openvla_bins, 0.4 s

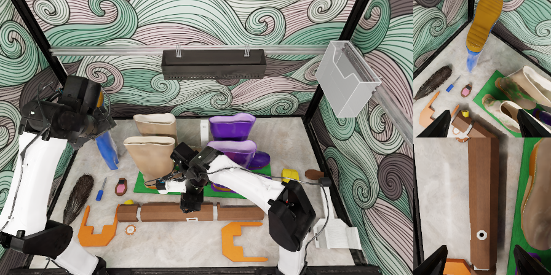R -68 210 799, -31 64 70, -1 -74 67, 80. L -328 -24 687, -24 4 97, 80 -56 22, 78. Camera 888, -1 -64 -77

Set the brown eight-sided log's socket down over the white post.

121 140 142 127 133 124 220 128 128 128 128 128 128 214
